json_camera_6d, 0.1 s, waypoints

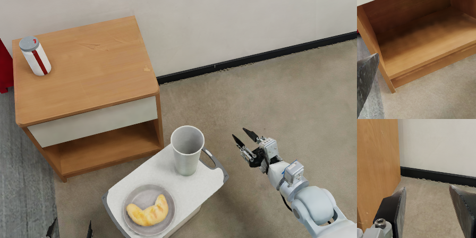R 188 45 1023, -51 -59 63, 84 -48 23, 39. L -286 277 912, 0 -69 72, 98 13 13, 89. Camera 1134, 0 -54 -84
{"right": {"position": [0.188, 0.045, 1.023], "rotation": [-0.167, -0.647, -0.744, 0.844, -0.484, 0.232], "gripper": 0.039}, "left": {"position": [-0.286, 0.277, 0.912], "rotation": [0.190, -0.712, -0.676, 0.982, 0.135, 0.133], "gripper": 0.089}}

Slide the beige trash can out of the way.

{"right": {"position": [0.195, 0.050, 1.046], "rotation": [-0.200, -0.664, -0.720, 0.807, -0.528, 0.263], "gripper": 0.024}, "left": {"position": [-0.287, 0.306, 0.928], "rotation": [0.236, -0.732, -0.639, 0.970, 0.222, 0.103], "gripper": 0.088}}
